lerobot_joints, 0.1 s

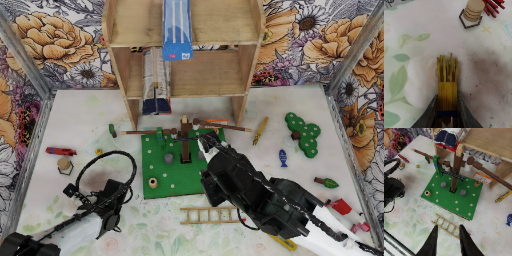R joints 52 80 88 -54 15 15, 264 -39 298, 63 36 -69, 50 -87 0, 30. L joints -19 87 31 -17 -41 -70, 275 324 16, 43 54 -72, 83 -56 7, 26. Camera -8 14 926, 53 -2 -85, -2 -100 1
{"right_j1.pos": 52.1, "right_j2.pos": 80.5, "right_j3.pos": 88.1, "right_j4.pos": -53.9, "right_j5.pos": 15.1, "right_j6.pos": 15.2, "right_grip.pos": 32, "left_j1.pos": -18.9, "left_j2.pos": 87.5, "left_j3.pos": 31.2, "left_j4.pos": -16.6, "left_j5.pos": -40.9, "left_j6.pos": -69.9, "left_grip.pos": 28}

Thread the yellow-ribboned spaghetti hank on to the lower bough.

{"right_j1.pos": 52.1, "right_j2.pos": 80.5, "right_j3.pos": 88.1, "right_j4.pos": -53.9, "right_j5.pos": 15.1, "right_j6.pos": 15.2, "right_grip.pos": 32, "left_j1.pos": -18.9, "left_j2.pos": 87.5, "left_j3.pos": 31.2, "left_j4.pos": -16.6, "left_j5.pos": -40.9, "left_j6.pos": -69.8, "left_grip.pos": 23}
